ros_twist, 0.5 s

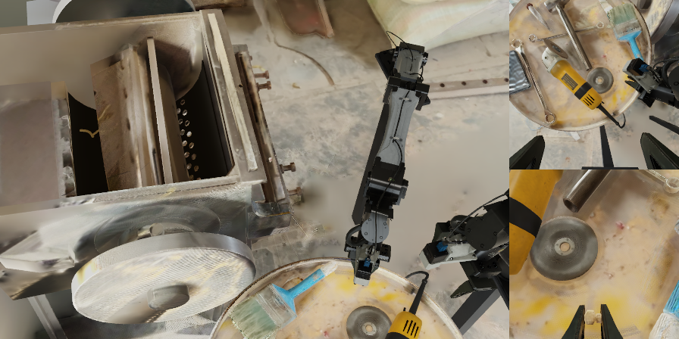R 361 246 62, 34 55 -76, 84 -54 -1, 16. L 275 361 322, 50 3 -87, 1 -100 -3, 92. Camera 746 690 1433, -15 -50 -85, -96 29 0

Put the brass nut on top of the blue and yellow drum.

right_twist: {linear: {x: 0.003, y: 0.006, z: -0.013}, angular: {x: 0.02, y: 0.00, z: 0.00}}
right_gripper: {position: 0.012}
left_twist: {linear: {x: 0.000, y: 0.000, z: 0.000}, angular: {x: 0.00, y: 0.00, z: 0.00}}
left_gripper: {position: 0.092}
